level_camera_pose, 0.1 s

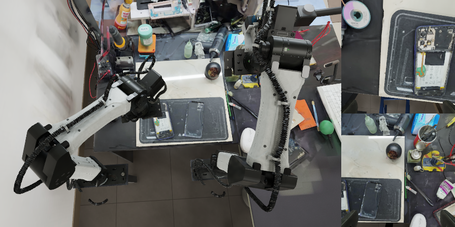R 210 545 339, -2 88 47, 100 -2 7, 94. L -110 742 246, -3 100 8, 98 1 18, 94. Camera 864, -1 95 32, 100 1 0
R553636335498588547600498507094 L473686311497600508598501518094

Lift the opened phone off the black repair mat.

L482689313501600504598498521094
